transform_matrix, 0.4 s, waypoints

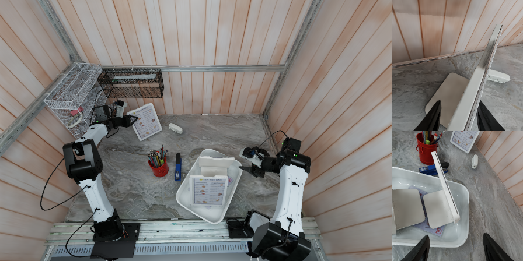R 225 -269 253, 50 64 -58, 87 -40 29, 66. L 575 315 163, 72 -51 -48, -42 -86 28, 44. Camera -119 -61 883, 63 0 -77, -2 -100 -1
right matrix: 0.046 0.867 0.496 0.225 0.651 -0.403 0.643 -0.269 0.758 0.293 -0.583 0.253; gripper: 0.066
left matrix: 0.556 -0.423 0.716 0.575 -0.005 -0.863 -0.506 0.315 0.831 0.277 -0.482 0.163; gripper: 0.044

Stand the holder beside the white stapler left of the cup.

right matrix: 0.046 0.867 0.496 0.225 0.650 -0.403 0.644 -0.268 0.758 0.293 -0.582 0.253
left matrix: 0.550 -0.424 0.719 0.575 -0.009 -0.864 -0.503 0.315 0.835 0.270 -0.479 0.163; gripper: 0.000
